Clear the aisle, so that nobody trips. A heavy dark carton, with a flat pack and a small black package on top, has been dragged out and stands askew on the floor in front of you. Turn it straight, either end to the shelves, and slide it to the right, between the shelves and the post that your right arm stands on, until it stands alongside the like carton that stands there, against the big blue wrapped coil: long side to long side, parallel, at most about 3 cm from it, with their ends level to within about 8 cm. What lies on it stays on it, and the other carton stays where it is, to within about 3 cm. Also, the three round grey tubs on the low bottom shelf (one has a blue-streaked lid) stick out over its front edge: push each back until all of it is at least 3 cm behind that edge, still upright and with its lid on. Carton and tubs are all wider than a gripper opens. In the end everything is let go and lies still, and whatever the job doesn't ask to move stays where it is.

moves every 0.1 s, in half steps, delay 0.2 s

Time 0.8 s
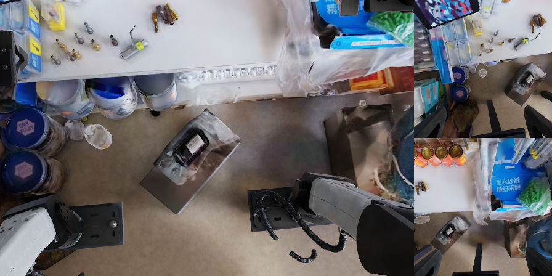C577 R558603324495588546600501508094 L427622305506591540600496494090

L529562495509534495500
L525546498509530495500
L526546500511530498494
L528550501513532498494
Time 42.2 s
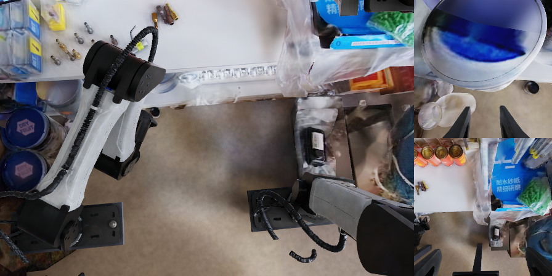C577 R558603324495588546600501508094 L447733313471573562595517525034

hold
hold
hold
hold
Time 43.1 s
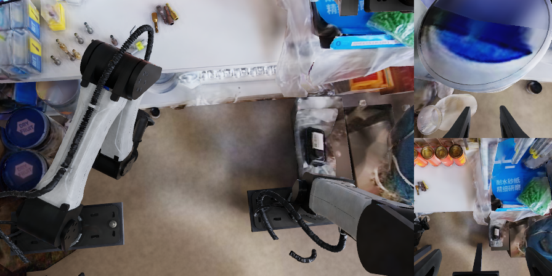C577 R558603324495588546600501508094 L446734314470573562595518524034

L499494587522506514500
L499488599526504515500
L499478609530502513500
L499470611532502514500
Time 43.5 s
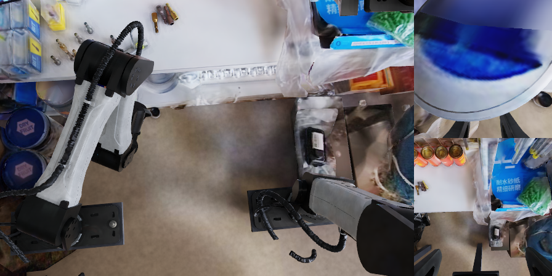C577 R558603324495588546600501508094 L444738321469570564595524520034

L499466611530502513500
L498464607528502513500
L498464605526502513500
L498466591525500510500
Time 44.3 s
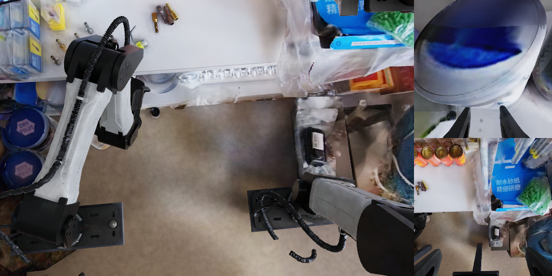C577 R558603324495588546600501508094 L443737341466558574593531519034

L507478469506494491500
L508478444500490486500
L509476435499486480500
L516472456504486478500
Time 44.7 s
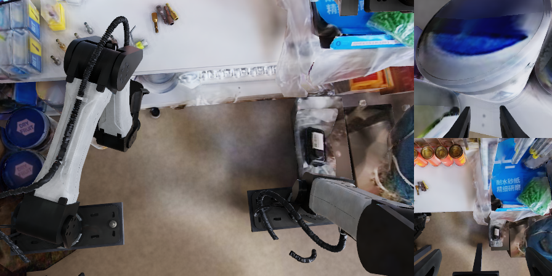C577 R558603324495588546600501508094 L442738336465560572593532519034

L507458471507478473500
L496450475505472468500
L498454489507476473500
L487462483501472472500
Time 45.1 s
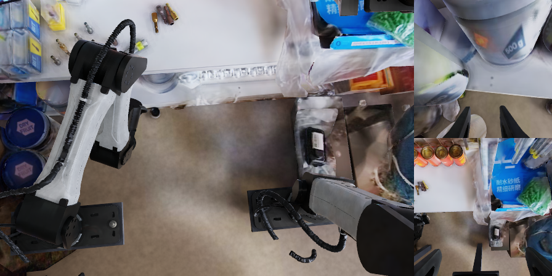C577 R558603324495588546600501508094 L440737322465568564594527522034

L470470473495466471500
L447474464493464472500
L444480472494470477500
L456490482495478481500
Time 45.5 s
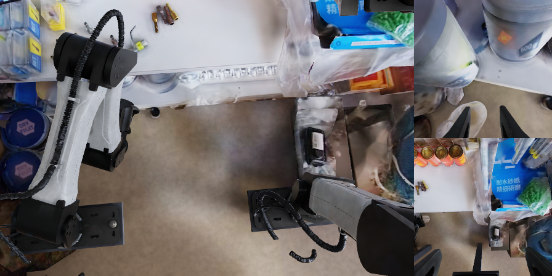C577 R558603324495588546600501508094 L436732316465573558592517535034

L468492498500488486500
L477492514504496490500
L478490523507500493500
L480490523507502495500
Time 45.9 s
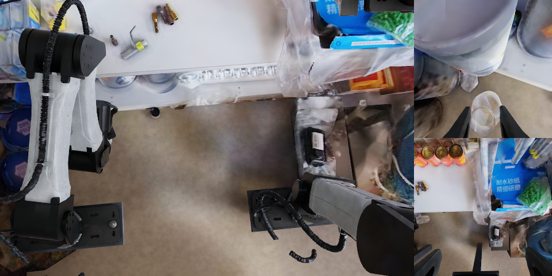C577 R558603324495588546600501508094 L427732309463579549588512546034

L484490522507504497500
L489492518507504497500
L489494516506504499500
L487496514504504499500
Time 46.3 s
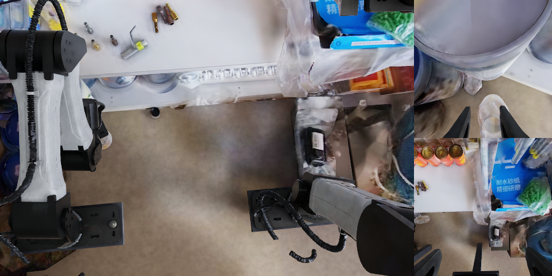C577 R558603324495588546600501508094 L423732310464579549587510548034

L486498512
L492498511
L498498512
L504498511
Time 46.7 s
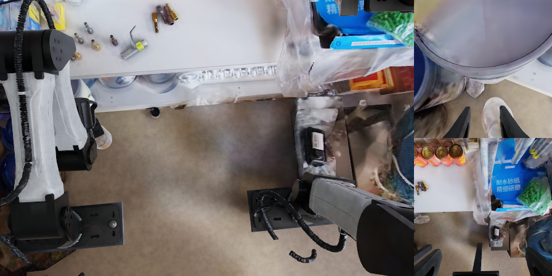C577 R558603324495588546600501508094 L420731311464579550587510548034

L502498511
L502498511
L502498511
L500498510
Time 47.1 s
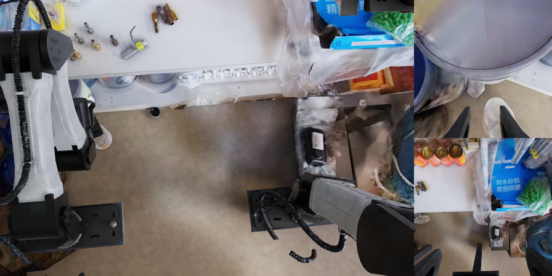C577 R558603324495588546600501508094 L420731311465579550588510547034

L501498508
L501498508
L499498508
L499500506
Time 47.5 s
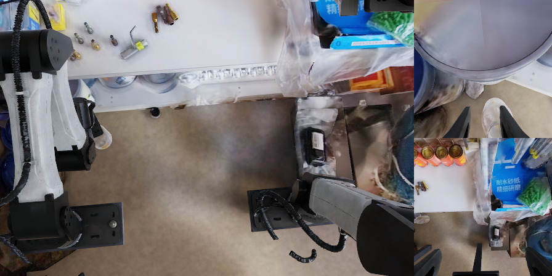C577 R558603324495588546600501508094 L420731311466579551588509546034

L499500506
hold
hold
hold
hold
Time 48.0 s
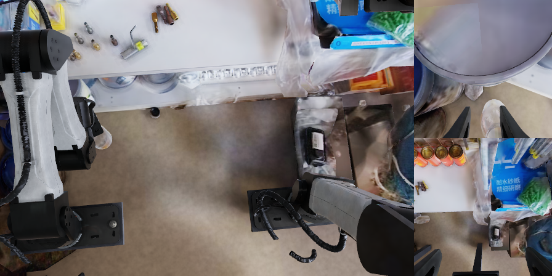C577 R558603324495588546600501508094 L420731312466579551588508546034

L494504521505500505500
L489508543512502510500
L486510556516502515500
L484506558515502519500
L486500558515500521500
L485492573520500524500
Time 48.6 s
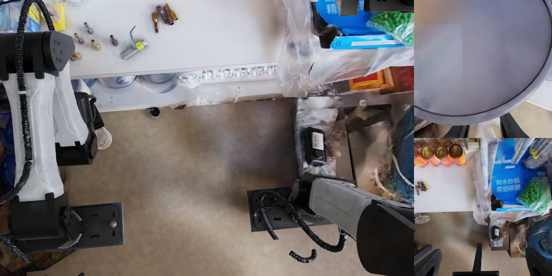C577 R558603324495588546600501508094 L420734318465575556589508545034

L487484587526500525500
L492478594526502525500
L496474595526504523500
L496472593525504523500
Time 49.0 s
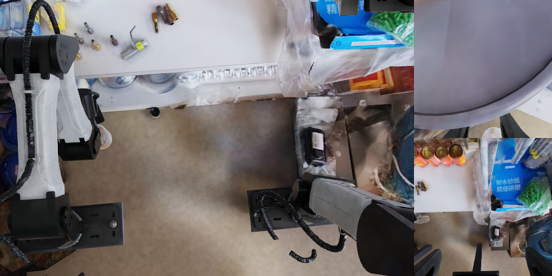C577 R558603324495588546600501508094 L417737324459570558588514546034

L496472584523502520500
L497472577521502520500
L498474557515500517500
L497474542514498513500
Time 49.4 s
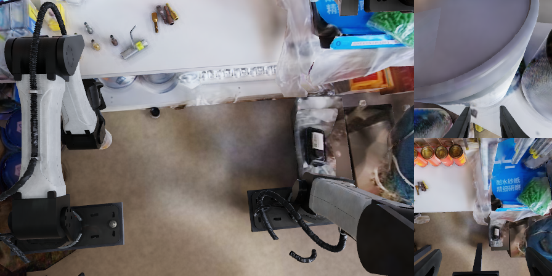C577 R558603324495588546600501508094 L417737335455562565588517545034

L498476512509498508500
L499478492504496503500
L501480462499494496500
L503478436494494489500
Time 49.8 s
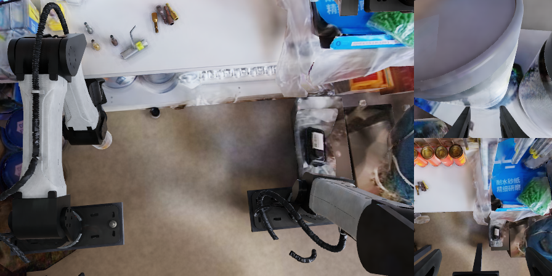C577 R558603324495588546600501508094 L417736339454559567588518544034

L505478438494494487500
L513468449497494481504
L513458460500492478500
L513456458498492475500
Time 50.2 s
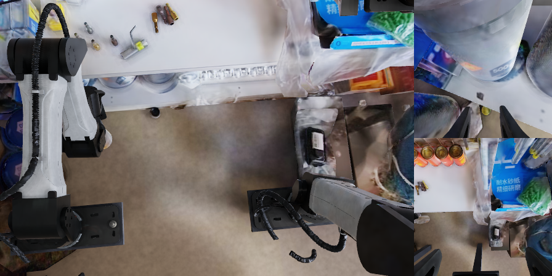C577 R558603324495588546600501508094 L418737326456567560588520542034

L521456449492496474514
L530458444488500474514
L531464449488504478508
L537470450483510479522
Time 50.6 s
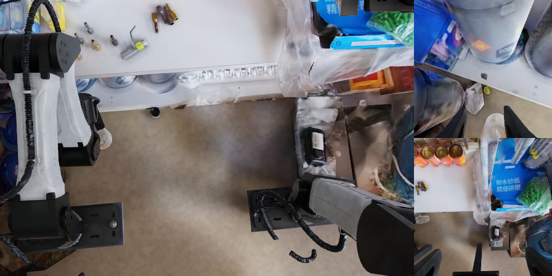C577 R558603324495588546600501508094 L420732316462574555589514543046

L539476448481514480521
L539476448481518482511
L529484460484514487500
L528488466486514489523
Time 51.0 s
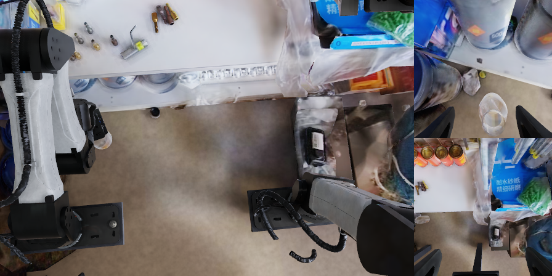C577 R558603324495588546600501508094 L424727309471580552592508538071

L526488468485514493523
L524486466485514493512
L522488469487514496500
L521490471487514496500
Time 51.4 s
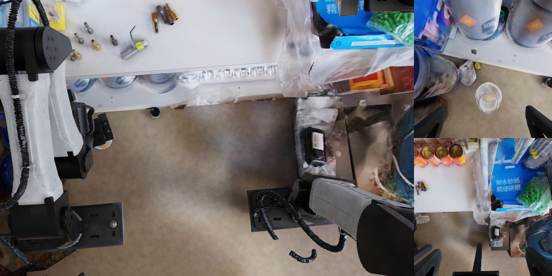C577 R558603324495588546600501508094 L427725305478584550594505532093

L521492471487514496500
L521490471487512496500
L521492471487512496500
L517494472487510496500
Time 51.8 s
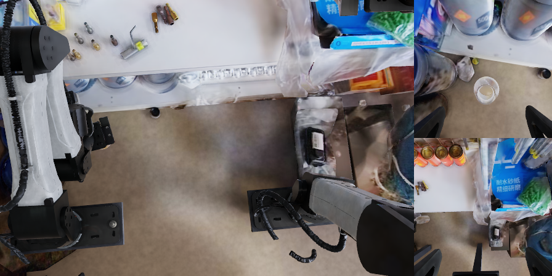C577 R558603324495588546600501508094 L429723303482585549596505528093

L514496476489508496500
L512498478490506498500
L512498480490504498500
L510498479492504499500
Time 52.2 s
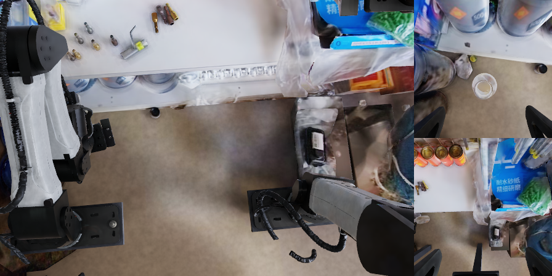C577 R558603324495588546600501508094 L430722302484587548597504525093

L509498481492504499500
L509498485492504499500
L505498493
L505500497
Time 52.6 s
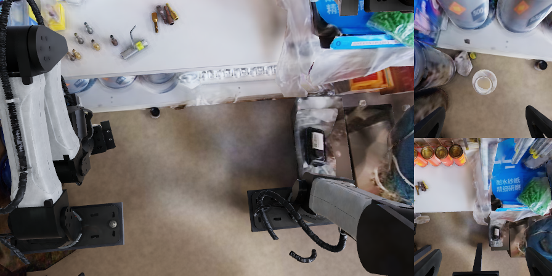C577 R558603324495588546600501508094 L431722300485588546597504524093

L501502494
L501504494
L501502496
hold
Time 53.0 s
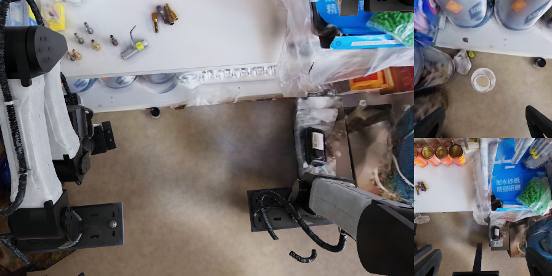C577 R558603324495588546600501508094 L432722300486588544597504523093

hold
hold
hold
hold
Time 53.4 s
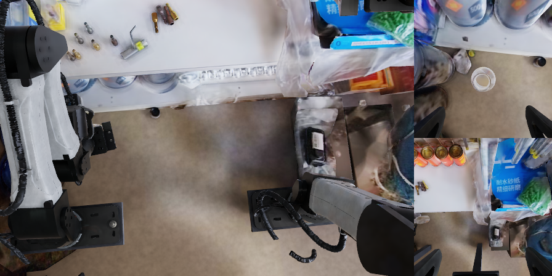C577 R558603324495588546600501508094 L432722300486589544597504523093

hold
hold
hold
hold
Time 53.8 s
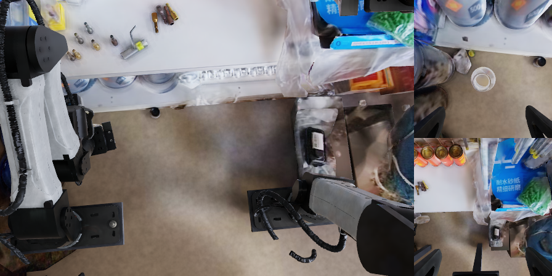C577 R558603324495588546600501508094 L432722300486589544597504523093

hold
hold
hold
hold
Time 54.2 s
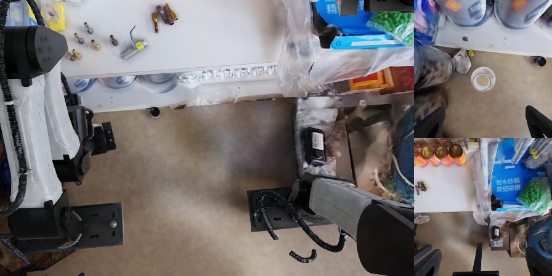C577 R558603324495588546600501508094 L432722300486589544597504523093

done
